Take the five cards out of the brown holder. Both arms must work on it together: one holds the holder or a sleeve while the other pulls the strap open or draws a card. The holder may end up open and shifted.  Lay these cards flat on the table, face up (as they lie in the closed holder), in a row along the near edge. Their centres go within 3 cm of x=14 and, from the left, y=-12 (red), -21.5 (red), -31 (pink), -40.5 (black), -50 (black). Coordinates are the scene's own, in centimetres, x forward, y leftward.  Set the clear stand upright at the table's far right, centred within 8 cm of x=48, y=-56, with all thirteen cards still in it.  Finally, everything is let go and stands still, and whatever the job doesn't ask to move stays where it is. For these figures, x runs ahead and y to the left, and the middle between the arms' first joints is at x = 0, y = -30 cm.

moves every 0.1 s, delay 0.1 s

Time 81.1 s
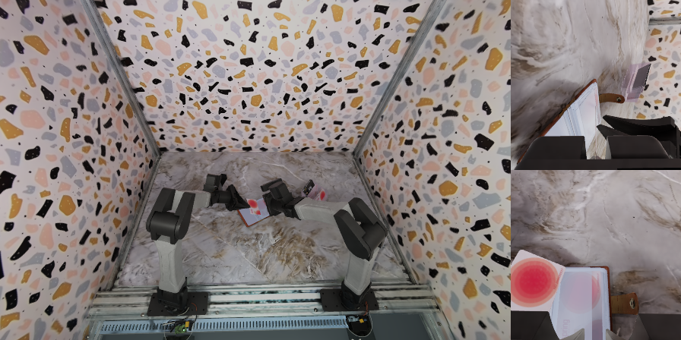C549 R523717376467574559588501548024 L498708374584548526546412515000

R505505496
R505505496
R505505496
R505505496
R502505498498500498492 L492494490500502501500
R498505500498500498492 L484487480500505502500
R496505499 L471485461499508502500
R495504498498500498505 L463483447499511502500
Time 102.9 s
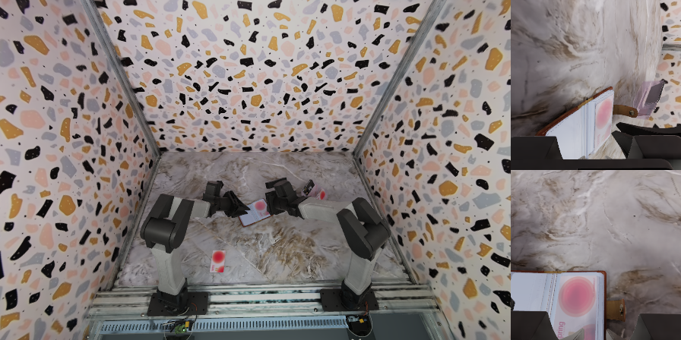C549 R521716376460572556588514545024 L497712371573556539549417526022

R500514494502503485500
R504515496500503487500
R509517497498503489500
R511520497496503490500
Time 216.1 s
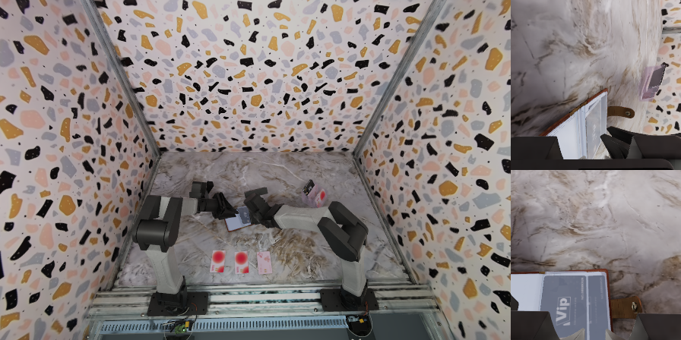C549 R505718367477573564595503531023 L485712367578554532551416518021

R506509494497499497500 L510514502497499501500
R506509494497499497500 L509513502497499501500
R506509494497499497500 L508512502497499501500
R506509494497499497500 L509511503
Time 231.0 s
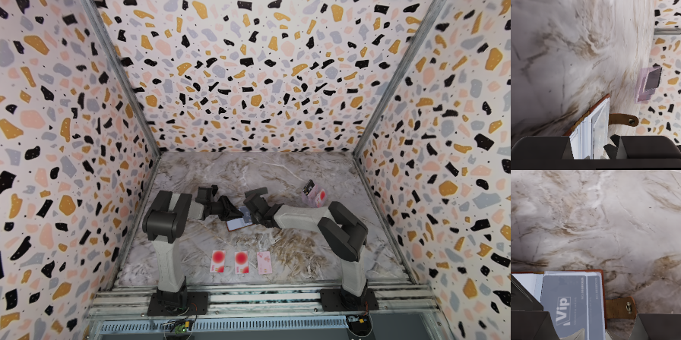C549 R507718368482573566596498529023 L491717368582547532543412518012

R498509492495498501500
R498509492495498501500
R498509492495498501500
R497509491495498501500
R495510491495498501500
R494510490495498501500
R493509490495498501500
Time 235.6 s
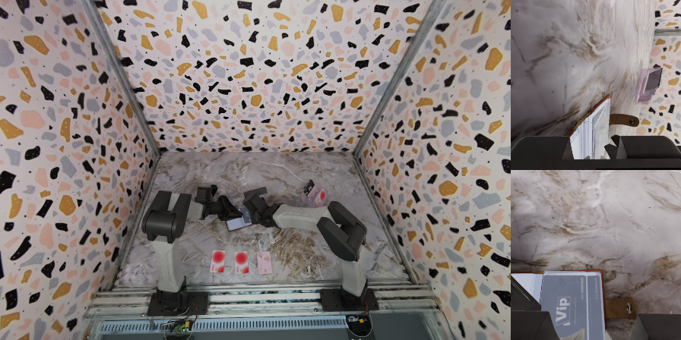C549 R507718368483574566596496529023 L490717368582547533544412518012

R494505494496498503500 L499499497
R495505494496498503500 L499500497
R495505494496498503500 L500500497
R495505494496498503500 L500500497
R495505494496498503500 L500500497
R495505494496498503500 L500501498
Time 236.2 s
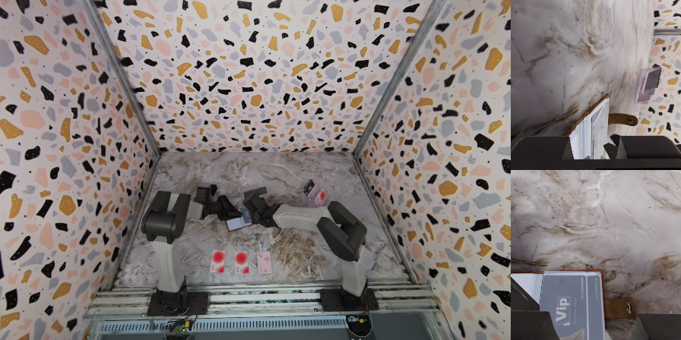C549 R507718368483574566596496529023 L490716368582547533543412518012

R495505494496498503500 L500501498
R495505494496498503500 L500502498
R495505494496498503500 L500502498
R495505494496498503500 L500502498
R495505495496498503500 L500502498
R495505494496498502500 L500502499
R494505494496498503500
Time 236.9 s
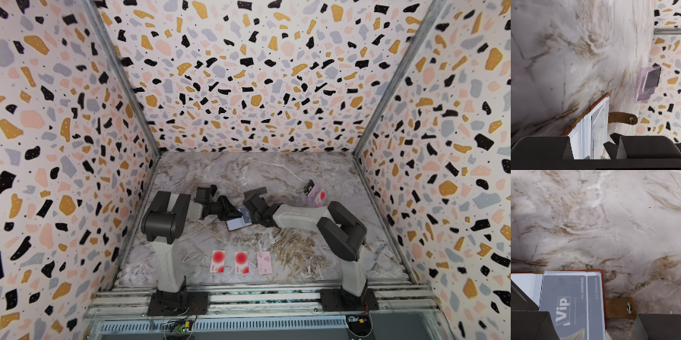C549 R507718368483574566596496529023 L490716367582547532543412518012

R494505494496498503500
R495505495496498503500
R494504495496498503500
R493503495496498503500
R492502495496498503500
R492502496497498503500
R492502495497498503500
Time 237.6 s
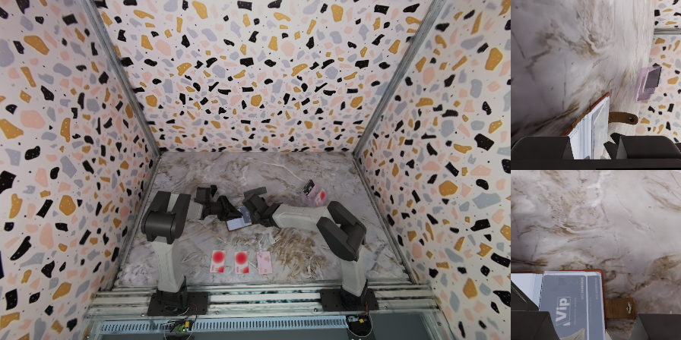C549 R507718368484574565596496529023 L490716367582547532543412518012

R492502495497498504500
R492502495497498504500
R492502495497498504500
R492503495497498503500
R492502495497498504500
R492502495497498504500
R492502495497498504500
R492502495497498504500
R492502495497498504500
R492502495497498504500
R492502495497498504500
R492502495497498504500
R492502495497498504500
R492502495497498504500
R494504494497498504500 L501502500
R496506494497498504500 L502503501
R497506494497498504500 L502503501
R498508493497498504500 L504503502
R499509492497498504500 L505504503
R499509492497498503500 L506504504
R499509492497498503500 L508504505
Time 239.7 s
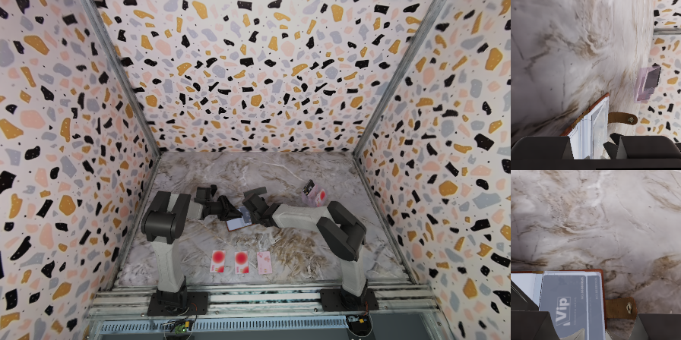C549 R507718368483574565596496529023 L490716368582547533543412517012

R499509492497498503500 L507505504
R499509492497498503500 L505504505
R499509492497498503500 L503504506
R499509492497498503500 L502504506
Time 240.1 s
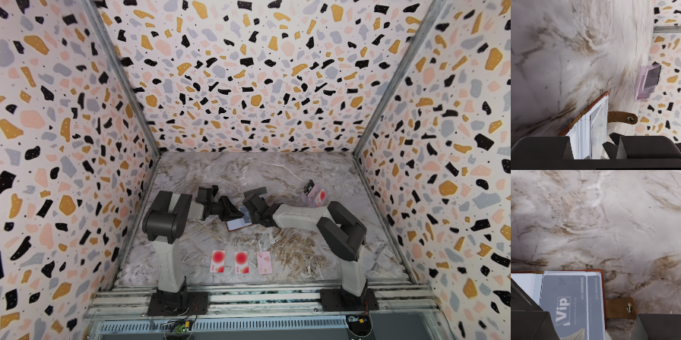C549 R507718368483574565596496529023 L491716367583546532543411518012

R499509492497498503500 L502504506
R499509492497498503500 L502504506
R500509492496498502500 L502503506
R499509492496498502500 L502502505
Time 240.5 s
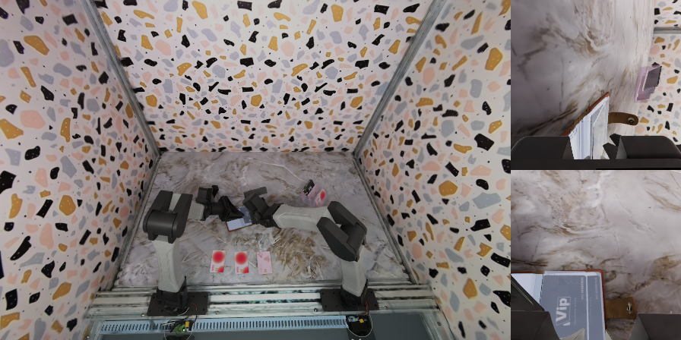C549 R507718368483573566596497529023 L491717367583546532543411518011

R499509492496498502500 L501502504
R499509492496498502500 L500502503
R499509492496498502500 L499501502
R500509492496498502500 L499501502
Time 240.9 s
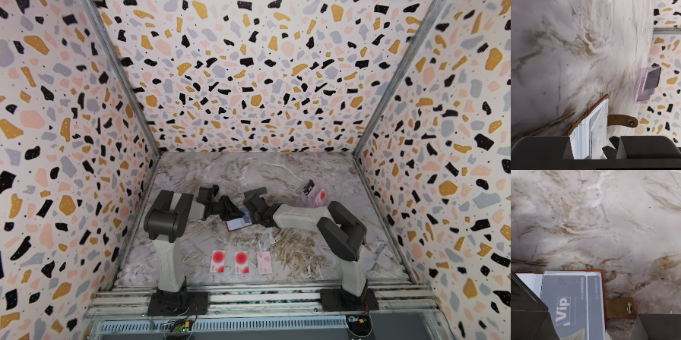C549 R507718368483573566596497529023 L492717368583546532543411518011

R499509492496498502500 L499501501
R499509492496498502500
R499509492496498502500 L499501500501499498488
R499509492496498502500 L498500500502500496488
R499510492496498502500 L499496498503501492500
R499509492496498503500 L499494498504501490500
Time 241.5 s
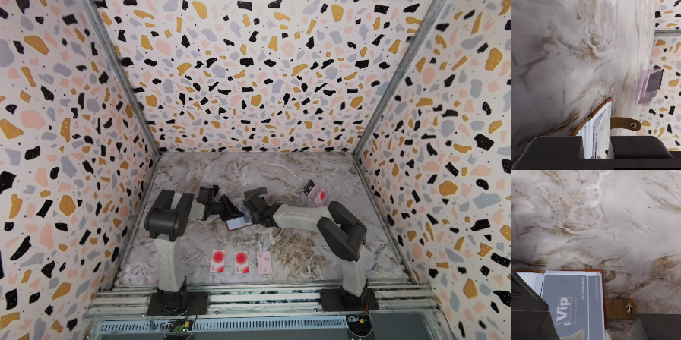C549 R507718368483573566596496528023 L492718369582546533543411518001

R499509492496498503500 L499493497504500490500
R499509491496498502500 L498493496503500490498
R499510491496498502500 L495492495502501492498
R499510492496498502500 L492492494501501494499
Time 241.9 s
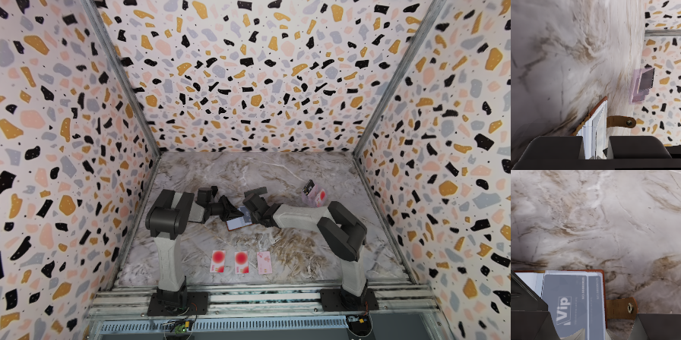C549 R507718368483573566596497529023 L491717369585540535538409515001

R500510492496498502500 L489493492501501495499
R500510492496498502500 L486492491501501495499
R500510492496498502500 L484491490500501495499
R500511492496498502500 L483491489499501496499
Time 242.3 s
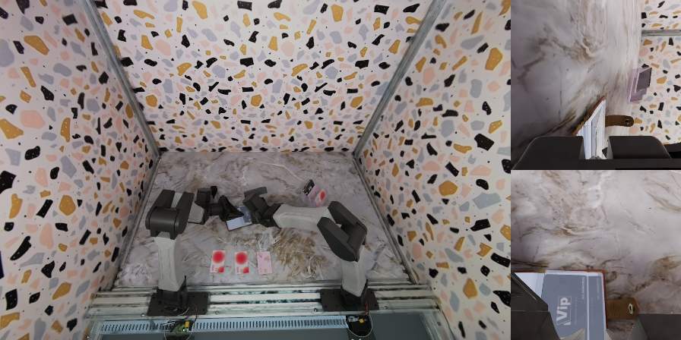C549 R506718368482573566596498529023 L491717369585539535536408513001

R502511492496499501500 L485492489499501496499
R504511492497499500500 L488493490499501497499
R505511492497499499500 L489493490498501497499
R505511492497499499500 L489493490498501497499
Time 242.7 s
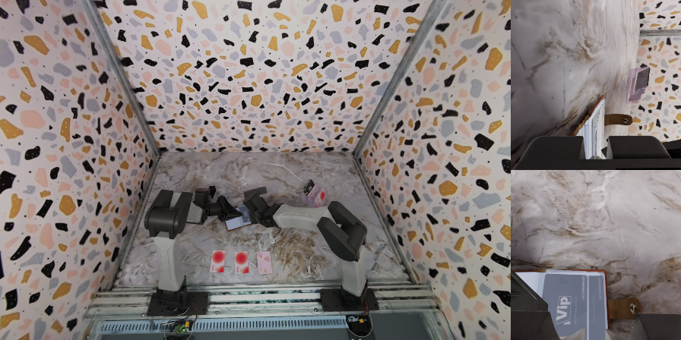C549 R505718368480573565595500530023 L490717369586538535536407513001

R506511492497499499500 L489492490498500497499
R507510492497500498500 L491493490498500497499
R509511492497500496500 L495493492498501497499
R512510493497501495500 L500493495499502498499
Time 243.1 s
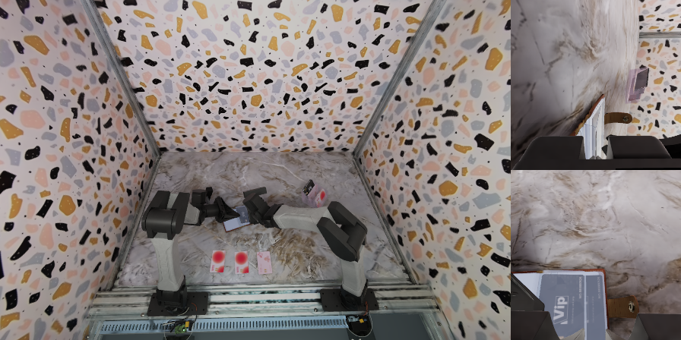C549 R503718367476573564595504531023 L487717367585537536535407514001

R512510494498501495500 L504493497
R513510495498501495500 L504494498
R513509495498501495500 L504494499
R513509495498501495500 L504494499502502498499
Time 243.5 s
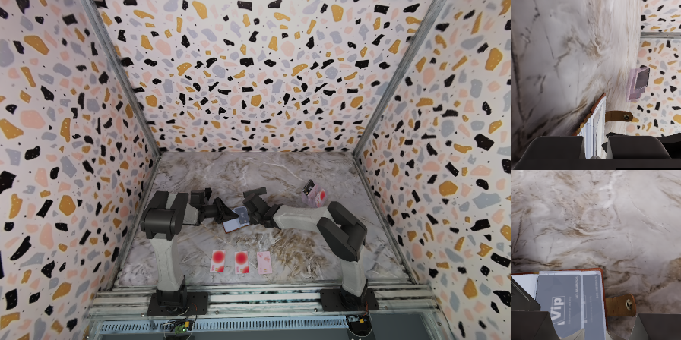C549 R503718367476573564595504531023 L486717367585538536535408516001

R512509495498501495500 L504494500502502498499
R512509494498501495500 L504494500
R512509495498501495500 L504494500
R512509495498501495500 L504494500
R513509495498501495500 L503494500
R512509495498501495500 L502494500
R512509494498501495500 L502494501
R512509494498501495500 L502495501
R512509495498501495500 L502495501
R513509495498501495500 L502495501
R512509495498501495500 L502495501
R512510495498501495500 L501496501
R512510495498501495500 L501497501
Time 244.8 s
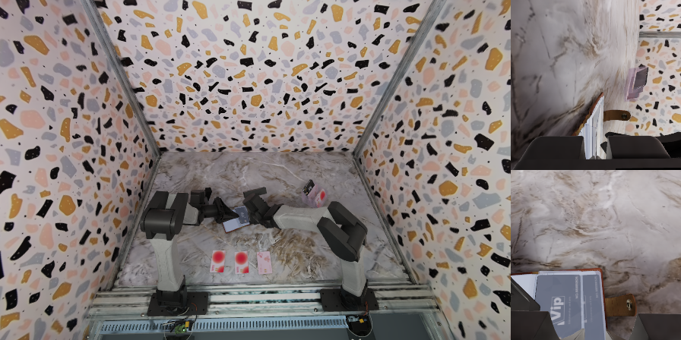C549 R503718367476573564595504531023 L486716367586537535534407515001

R512510495498501495500 L501498501
R512510494498501495500 L501498501
R512510494498501495500
R512511494498501495500
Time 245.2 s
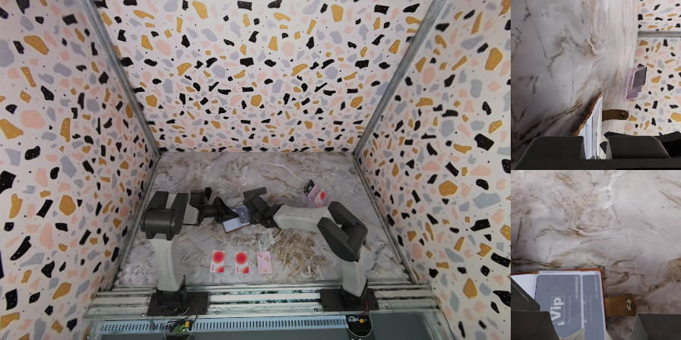C549 R503718367476573564595504531023 L486716367586536535533407515001

R512511495497501495500
R512511495497501495500
R512512496497501495500
R511512496498500495500 L500499500
R510513496498500495500 L498498500
R510513496497500495500 L497497499
R510513496497500495500 L493496497
R509513496497500495500 L490496496
R510514496497500495500 L489497494
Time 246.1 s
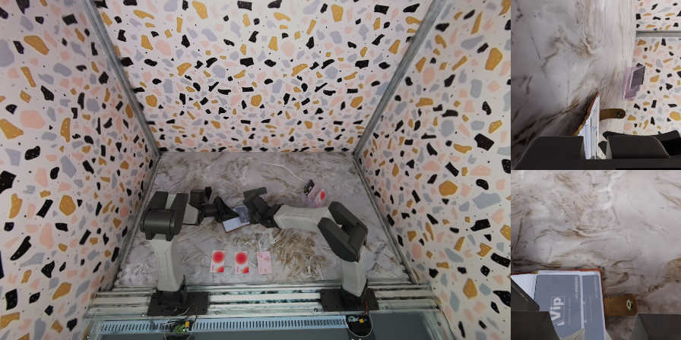C549 R503717367476573564595504531023 L486714367586536535533407513001

R510515496497500494500 L487498493
R510515495497500494500 L488499493
R511515495497500494500 L489500494
R511515495497500494500 L492501495
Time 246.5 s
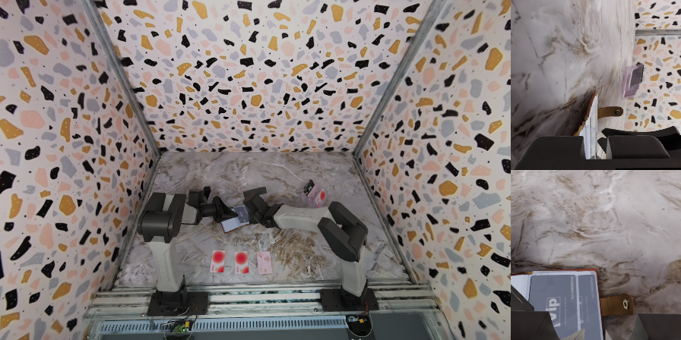C549 R503718367475573564595505531023 L485713366587536535534407512001

R511513496497500494500 L493501497
R511513496497500494500 L493502497
R511513496498500494500 L493502497
R511512496498500494500 L494502497
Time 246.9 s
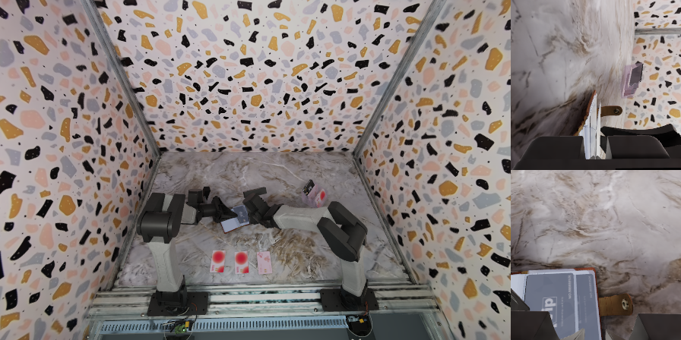C549 R503718367475573564595505532023 L484713365587536535533407513001

R511512496498501494500 L495502497
R512512496498501494500 L497501499
R513512497498501494500
R513512497498501494500
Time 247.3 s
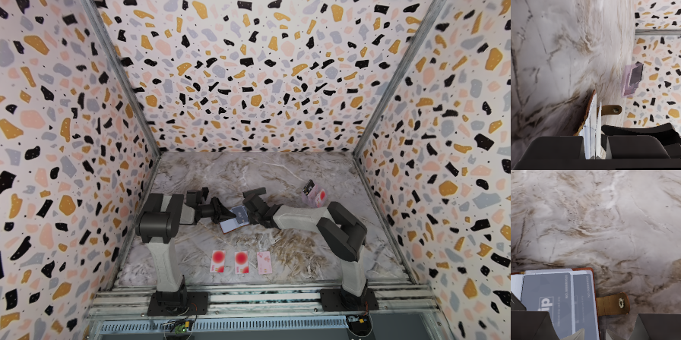C549 R502718366474573564595505532024 L483713365587536535533407514001

R513512497498501493500
R513512497498501493500
R511511497498501494500 L501504500499500502499
R508509498498501494500 L501506500
R506509498498501494500 L502509501498500504499
R504508498498501494500 L502511501498500505499
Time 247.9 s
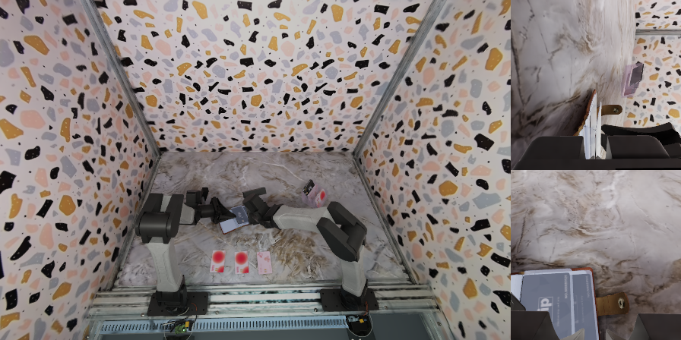C549 R502718366475573563595505532024 L483713365587536534533407514001

R505508499499502494500 L503513502498500506499
R507508499499502495500 L503513503498500507499
R507508499499502495500 L503513503498499506499
R507508499499502495500 L503513504498499506499
